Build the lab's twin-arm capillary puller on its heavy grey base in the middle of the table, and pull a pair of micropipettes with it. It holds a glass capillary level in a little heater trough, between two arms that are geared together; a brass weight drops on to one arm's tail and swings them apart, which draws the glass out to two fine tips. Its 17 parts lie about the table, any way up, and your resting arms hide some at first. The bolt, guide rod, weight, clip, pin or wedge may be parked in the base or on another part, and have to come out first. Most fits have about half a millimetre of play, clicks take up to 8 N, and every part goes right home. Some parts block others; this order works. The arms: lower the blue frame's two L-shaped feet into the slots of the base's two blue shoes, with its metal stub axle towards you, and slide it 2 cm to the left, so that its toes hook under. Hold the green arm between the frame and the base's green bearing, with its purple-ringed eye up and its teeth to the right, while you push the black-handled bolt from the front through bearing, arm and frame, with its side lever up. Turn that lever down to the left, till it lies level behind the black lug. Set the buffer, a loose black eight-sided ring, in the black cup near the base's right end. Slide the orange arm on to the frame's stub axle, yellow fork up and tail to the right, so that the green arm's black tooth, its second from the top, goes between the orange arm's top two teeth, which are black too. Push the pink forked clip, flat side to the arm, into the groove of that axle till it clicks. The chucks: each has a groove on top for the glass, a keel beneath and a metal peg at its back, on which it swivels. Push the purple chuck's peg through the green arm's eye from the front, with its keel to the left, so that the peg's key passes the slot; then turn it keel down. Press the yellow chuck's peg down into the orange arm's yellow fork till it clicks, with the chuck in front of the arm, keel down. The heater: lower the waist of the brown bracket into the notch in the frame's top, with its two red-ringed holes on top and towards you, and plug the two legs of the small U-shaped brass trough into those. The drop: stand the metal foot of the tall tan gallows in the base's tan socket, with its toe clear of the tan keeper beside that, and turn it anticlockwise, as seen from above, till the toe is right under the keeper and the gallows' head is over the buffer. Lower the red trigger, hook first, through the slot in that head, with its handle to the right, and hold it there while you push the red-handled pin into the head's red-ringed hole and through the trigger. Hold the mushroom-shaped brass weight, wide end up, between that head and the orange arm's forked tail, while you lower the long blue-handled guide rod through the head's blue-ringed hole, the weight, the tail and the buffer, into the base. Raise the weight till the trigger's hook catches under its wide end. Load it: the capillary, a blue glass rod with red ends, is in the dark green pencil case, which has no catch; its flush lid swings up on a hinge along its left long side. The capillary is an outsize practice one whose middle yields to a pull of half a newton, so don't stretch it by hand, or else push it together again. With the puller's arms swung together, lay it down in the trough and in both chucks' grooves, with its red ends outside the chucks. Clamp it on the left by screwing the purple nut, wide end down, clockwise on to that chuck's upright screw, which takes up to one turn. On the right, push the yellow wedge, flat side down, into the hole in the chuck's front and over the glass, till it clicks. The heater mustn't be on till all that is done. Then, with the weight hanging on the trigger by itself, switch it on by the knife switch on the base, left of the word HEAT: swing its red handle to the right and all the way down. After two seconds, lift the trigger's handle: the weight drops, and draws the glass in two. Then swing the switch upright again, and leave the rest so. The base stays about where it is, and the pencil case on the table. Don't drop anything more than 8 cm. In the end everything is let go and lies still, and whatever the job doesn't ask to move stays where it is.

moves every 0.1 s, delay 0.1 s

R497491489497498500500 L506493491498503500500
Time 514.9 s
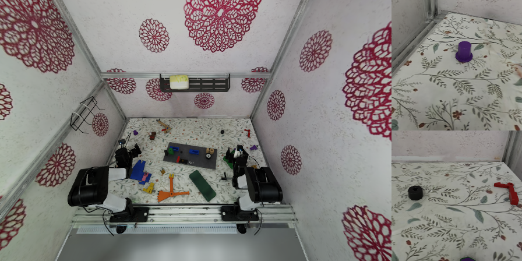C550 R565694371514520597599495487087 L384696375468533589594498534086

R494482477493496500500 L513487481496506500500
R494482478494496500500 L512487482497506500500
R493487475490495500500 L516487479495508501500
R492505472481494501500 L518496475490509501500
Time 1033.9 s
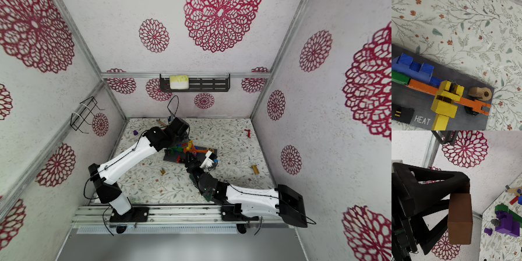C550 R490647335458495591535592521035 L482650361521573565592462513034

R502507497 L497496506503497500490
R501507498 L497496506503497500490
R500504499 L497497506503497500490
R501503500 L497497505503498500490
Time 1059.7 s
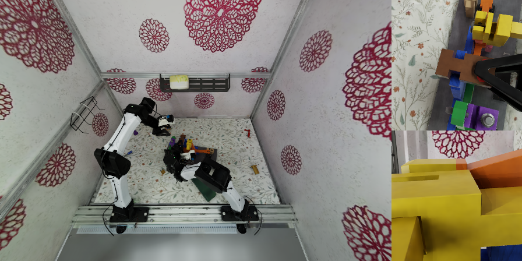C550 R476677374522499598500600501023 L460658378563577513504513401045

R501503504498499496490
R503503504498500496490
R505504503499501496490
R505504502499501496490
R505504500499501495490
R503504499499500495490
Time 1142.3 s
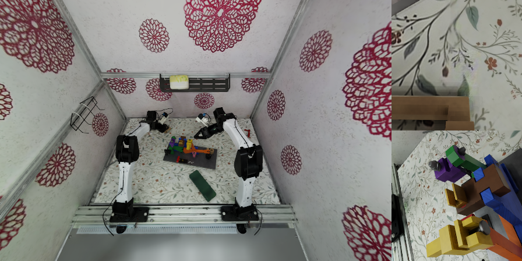C550 R497662371415552494533564570033 L438710432541573555580501440023

L500500500500500500483
L500501500500500500483
L500500500500501500483
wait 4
R500492499503501502500 L500491493
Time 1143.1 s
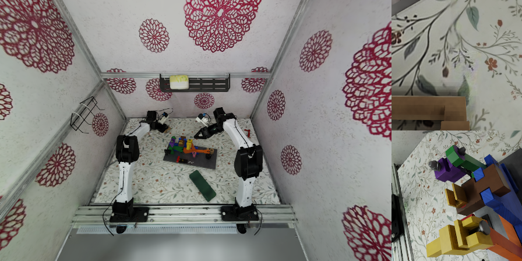C550 R497662371415552494533564570033 L438710432541573555580501440018

R499484497506503505500 L501481486
R499473493511506509500 L502475482
R499460490515507513500 L502468478499500499490
R497450491520508517500 L503463481
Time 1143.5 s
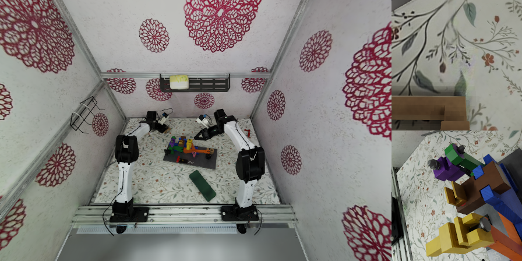C550 R498661368413549500535562570033 L438710429540574554580500440018

R496448495522508519500 L505460484501498497490
R496454497522509519500 L508455487503498496490
R496457499522509519500 L508452489504498496490
R496459498523510519500 L509446489505497495490
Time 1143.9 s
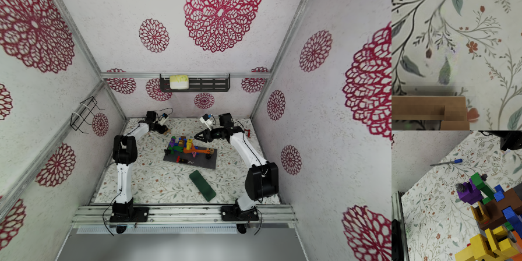C550 R498652364408536513533556576033 L439707425541576551581496441018

R495459497524510519500 L510441488506497494490
R496461497525510518500 L513436483505496493490
R497462499525511517500 L515432481505495492490
R499466502521510514500 L513439484505496493490
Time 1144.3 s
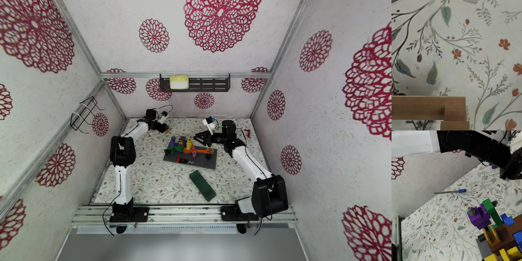C550 R497648360405519525531549582033 L442699421542574552582493444018

R500469501521511514500 L513440482505496492490
R501470500521511515500 L512441480504495492490
R502474499519510514500 L510449481503495493490
R503473499518510513500 L511445480503495492490
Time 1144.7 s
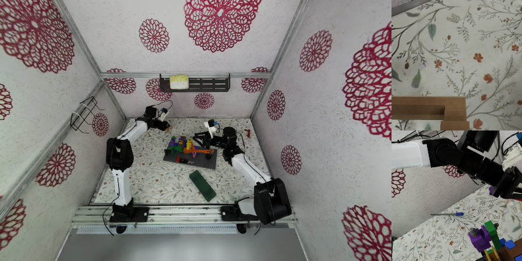C550 R495646359406503533531540586033 L447686416544571554584487448018

R504472499518510513500 L513442478503495492490
R504475497517510512500 L513442477503494492490
R504478497514509511500 L514439474503494491490
R505478498513508510500 L514438474504493491490
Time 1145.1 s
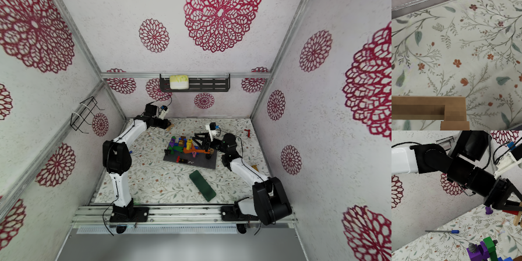C550 R495644358408492538533533588033 L452676411547569555585481452018

R505480499511507509500 L513439472503492491490
R505483500509506508500 L508450478503493493490
R504486501507505506500 L508452477503493492490
R504488502505505505500 L508451476503493492490
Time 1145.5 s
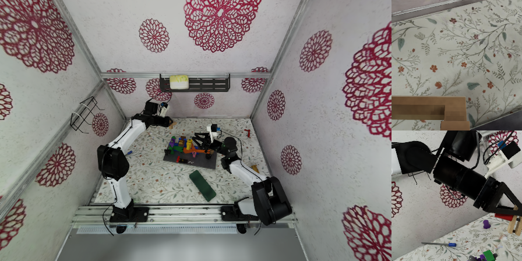C550 R495642357409486539534529590033 L457666405549566556586475455018

R504491503503505504500 L511446473503492491490
R504493503502504503500 L506450478504493492490
R503494503502504503500 L509448476504493491490
R503494503502504503500 L509446475504492491490
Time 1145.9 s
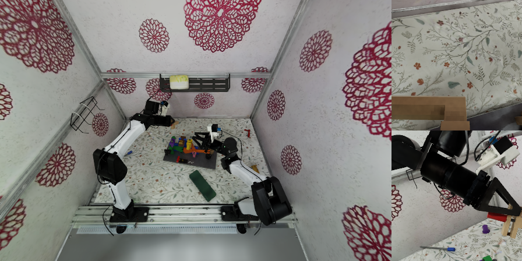C550 R495641357409484539534528590033 L462658399550565557586468460018

R503494503502504503500 L512442472504491490490
R503494503502504503500 L507445477506492491490
R503494503502504503500 L509441476507492490490
R503494503502504503500 L508440474506491489490
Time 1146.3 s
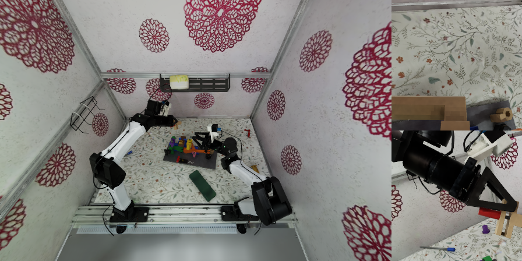C550 R496640357410484540534527590033 L468652392552564557586461466018

R503495502502503502500 L510439471506489488490
R502497501501502502500 L505445477506491490490
R501498500 L507445474506491489490
L508445473506490488490
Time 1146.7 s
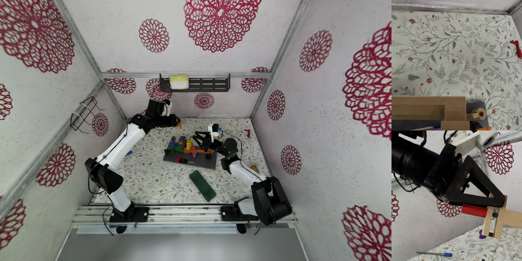C550 R496639357411481542536527589033 L474643385553560560584455471018

L509445470505488487490
L504449475506490488490
L506447473506489487490
L506448472505488486490
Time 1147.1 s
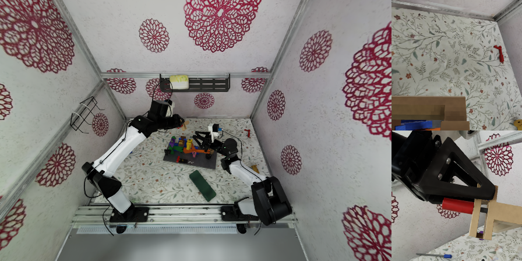C550 R496639357411481542536527589033 L480636378554558562582448477018

L508447469505486485490
L504452474506489487490
L501454474506489486490
L498457478505488486490
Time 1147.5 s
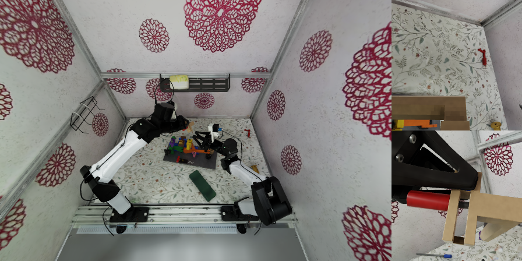C550 R496639357411481542536527589033 L488630368555554564578440484018

L498459479505487487490
L499460480505489488490
L496462483506490488490
L492463487506491489490
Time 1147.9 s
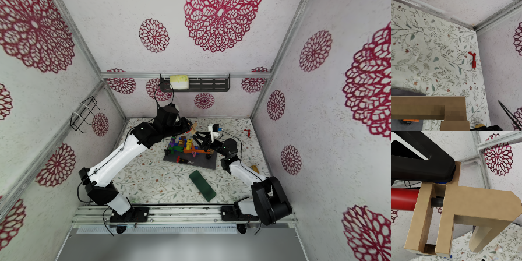C550 R496639357411481542536527589033 L492627363553552567576436489018

L490465490506491490490
L490466491506492491490
L490467491506493491490
L491467490506494491490
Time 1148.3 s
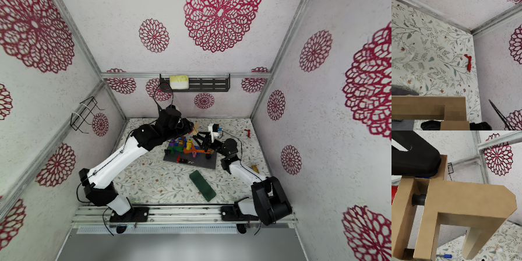C550 R496639357411481542536527589033 L494626360552550569574433493018

L491467490506494491490
L490467491507494491490
L488467493507494492490
L487468495507495492490
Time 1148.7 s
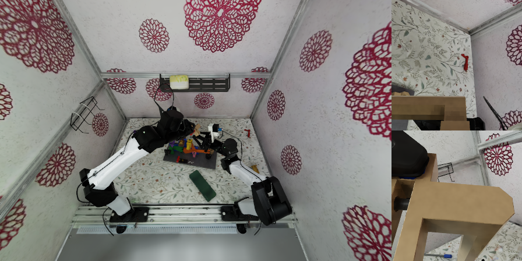C550 R496639357411481542536527589033 L496625358552550570572431496018

L485468497507495493490
L486468497507496493490
L486468497507496493490
L486468497507497493490
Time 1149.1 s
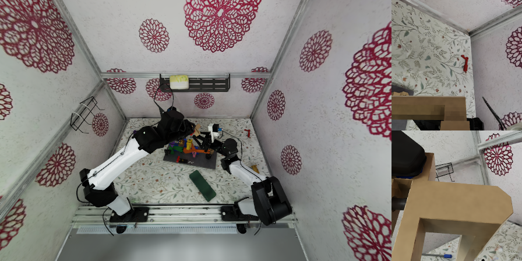C550 R496639357411481542536527589033 L495625358551549571572431496018

L486468496507497493490
L487468496507497493490
L487468495507497493490
L487468496507497493490
L487468496507497493490
L487468496508497493490
L487468496508497493490
L487468496507497493490
L487469496507497494490
L487469496507497494490
L487469496507497494490
L487470497507497494490
L487470497507497494490
L488472497507497494490
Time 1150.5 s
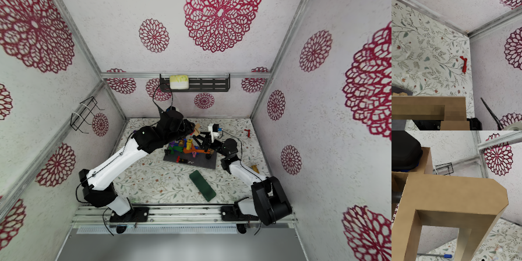C550 R496639357411481542536527589033 L494623358551548571571430496018

L491475497506498495490
L492478498506498495490
L493479498505498495490
L493479499505498495490
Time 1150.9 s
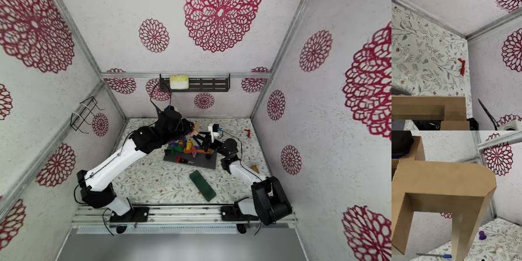C550 R496639357411481542536527589033 L494622358551547572571430496018

L493479498505498495490
L493479499505498495490
L493479499505498495490
L493479499505498495490
L493479498505498495490
L493479498505498495490
L494480499505498496490
L495483499504499496490
L495484499504499496490
L496486499504499497490
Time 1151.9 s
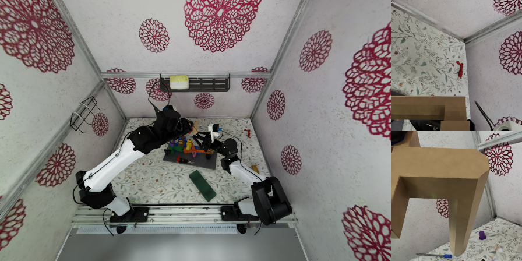C550 R496639357411481542536527589033 L493621358551546573570429495018

L496486499504499497490
L496486499504499497490
L495487499504499497490
L495486499504499497490
L495487499503499497490
L496488499503499497490
L496488499503499497490
L496488499503499497490
L496488499503499497490
L496488499503499497490
L496488499503499497490
L497491500503499498490
L499495500
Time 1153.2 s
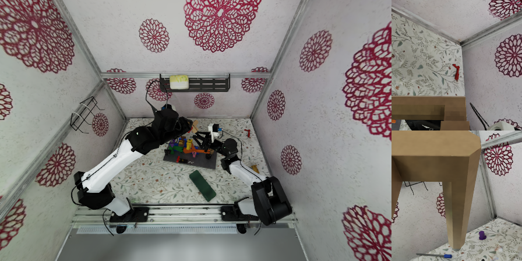C550 R496639357411481542536527589033 L492617357551542575568427494018

hold
L501503501
L501503501
L501503500
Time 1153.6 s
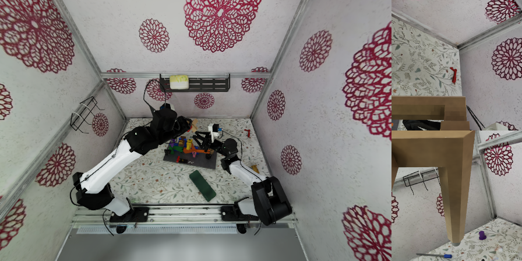C550 R496639357411481542536527589033 L492616357551541575568427494018

L501503500
L501503500
L501503500
L501503500
L501503500
L501503500
L501504500
L501503500
L501504500
L501504500
L501504500
L501504500
L501504500
L500504500
L500504501
L500504501
L500504501
L501504500
L501504500
L500504501
L500504501
L500504501
L501504500
L501504500
L500504500
L500503501
L500503501
L500502500
L500502500
L501502500
L500502500
L500502500
L500502500
L500502500
L500502500
L500502500
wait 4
R490498506
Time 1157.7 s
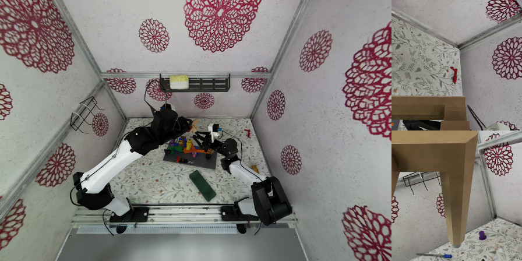C550 R496639357411481542536527589033 L492617357551541575568427494018

R480496511
R474494515
R475494520
R484497517499503498500
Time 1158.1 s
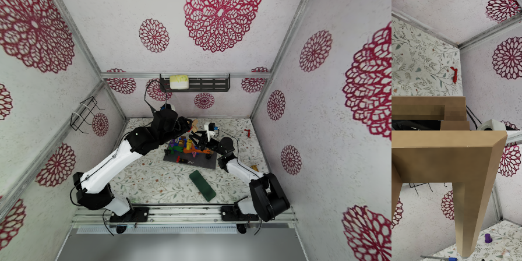C550 R490638358410480539534527590033 L492617357551541575568427494018

R487499516499503498500
R487499515499503498500
R486500515
R487502515
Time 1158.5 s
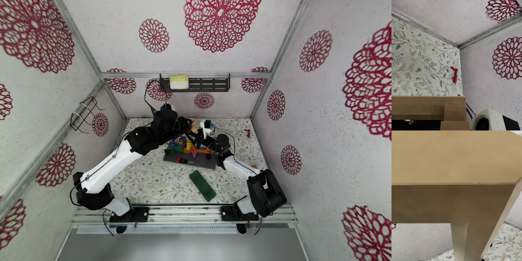C550 R485636361411480540535527590033 L492617357551541576568427494018

R489501513
R489500512
R491499509
R491499509 L502501499
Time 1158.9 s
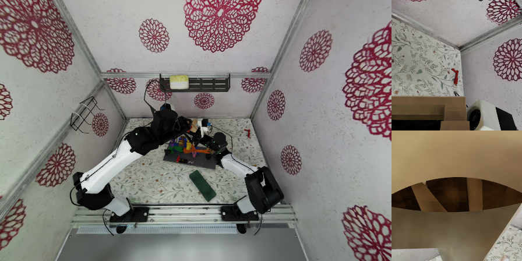C550 R483636363411481542536528589033 L492617358550541576569428494018

R490499509 L502501499
R490499509
R492500508
R494502507
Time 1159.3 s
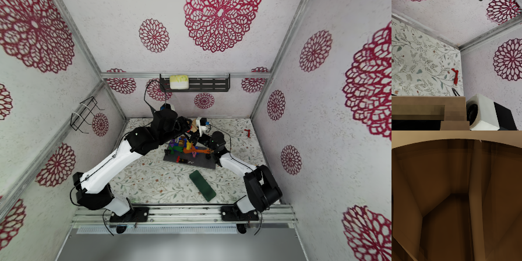C550 R481635364411481542536527589033 L492617358550541576569428494018

R495503506
R495503506
R495503506
R495503506
R495503506
R496504505
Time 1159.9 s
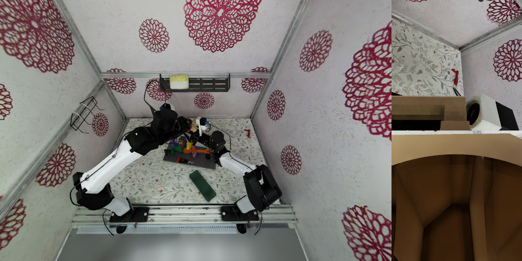C550 R481635364411481542536527589033 L491617358550541576569428494018

R497505503 L502501499
R498505501 L503501498
R498505501 L503501498
R498505501 L503501498
R498505501 L503501498
R498505501 L503501498
R498505501 L503501498
R498505501 L503501498
R498505501 L503501498
R498504501 L504501498
R498504500 L504500498
R499504500 L504500497
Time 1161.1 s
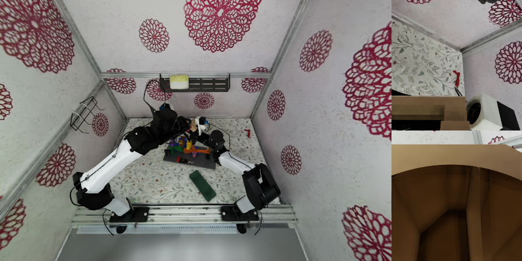C550 R480635365411481542537526589033 L491617358549541577569428495018

R499504500 L504500497
R499504500 L504500497
R499504500 L504500497
R499504500 L504500497
R499503500 L504500497
R498504500 L503500498
R498504500 L503500498
R499504500 L503500498
R498504500 L503500498
R498504500 L503500498
R499504500 L503500498
R498504500 L503500498
R498504500 L503500498
R498504500 L503500498
R499504500 L503500498
R498504500 L503500498
R498504500 L503500498
R499504500498499500467 L503500498
R499504500498499500467 L503500498
R498503499499499500480 L503499498
R498503499499499500480 L503499498
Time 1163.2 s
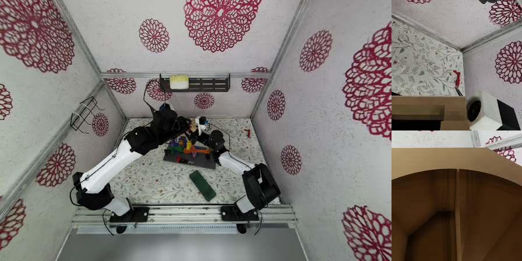C550 R481635366412481543538527589021 L491617358549542577569428495018

R498503499499499500480 L503499498
R498503498 L503499498
R498503498 L503499498
R498503498 L503499498
R498503498 L503499498
R498503498 L503499498
R498503498 L503499498
R498503498 L503499498
R498503498 L503499498
R498503498 L502499499
R498503498 L502500499
R498503498 L501500500500501500490
R498503498 L500500500500500500490
R498503498
R498503498
R498503498
R498503498
R498503498
R498503498
R498503498
R498503498
R498503498 L500500500500500500514
R498503498 L500500500500500500512
R498503498 L500500500500500500510
L497500503
L497500503
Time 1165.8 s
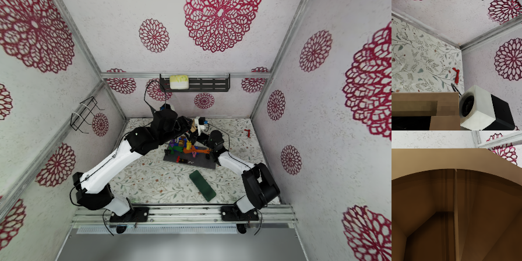C550 R480636366411482543537527589021 L491618358550542576569428494030

L497500503
L498500503
L497499503
L497499503
L497499503
L497499503
L497499503
L497499503
L497499503
L497499503
L497499503
L497500503
L497499503
L497499503
L497499503
L497499503
L497499503
L497499503
L497499503
L497499503
L497499503
L497499503
L497499503
L497499503
L497499503
L497499503
R505502504 L498499502
R509505508 L498499502
R513508511 L499499502
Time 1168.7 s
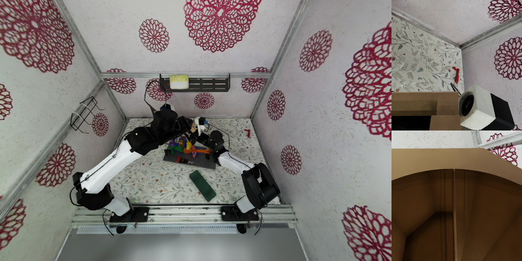C550 R480636366411481543537528589021 L492618357551542575569428494030

R514511513 L498499502
R516512515 L493495493
R516512516 L487490485
R516512517 L480486477
